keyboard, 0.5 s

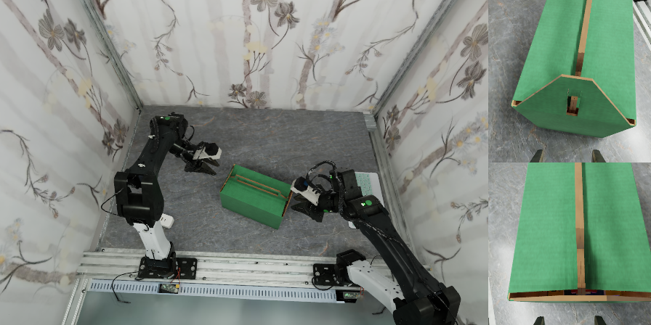R 172 797 308, -70 67 25, 39 7 92, 32. L -105 783 431, 75 63 -20, -26 0 -97, 32. Camera 974, 0 86 50, 100 0 0

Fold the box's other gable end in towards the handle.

R> a13 f4 w6 l1
